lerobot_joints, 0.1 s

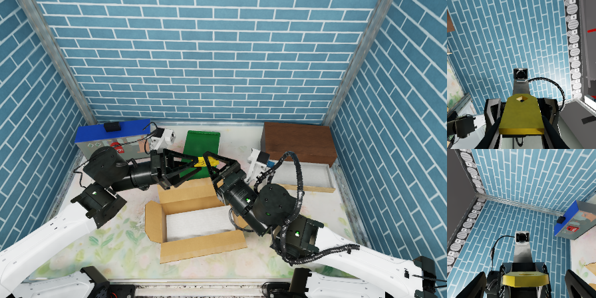R joints 65 53 52 8 24 75, 210 -32 407, 76 64 10, 21 -10 -97, 80. L joints -36 64 54 21 45 -86, 212 7 404, 15 -98 14, -21 11 97, 40. Camera -132 -48 875, 64 -2 -77, -1 -100 2
{"right_j1.pos": 64.9, "right_j2.pos": 52.7, "right_j3.pos": 52.1, "right_j4.pos": 7.9, "right_j5.pos": 24.1, "right_j6.pos": 74.8, "right_grip.pos": 85, "left_j1.pos": -36.1, "left_j2.pos": 64.0, "left_j3.pos": 53.9, "left_j4.pos": 20.9, "left_j5.pos": 44.5, "left_j6.pos": -85.9, "left_grip.pos": 42}

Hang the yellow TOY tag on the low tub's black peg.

{"right_j1.pos": 64.9, "right_j2.pos": 52.7, "right_j3.pos": 52.1, "right_j4.pos": 7.9, "right_j5.pos": 24.1, "right_j6.pos": 74.8, "right_grip.pos": 43, "left_j1.pos": -36.1, "left_j2.pos": 64.0, "left_j3.pos": 53.9, "left_j4.pos": 20.9, "left_j5.pos": 44.5, "left_j6.pos": -85.9, "left_grip.pos": 0}
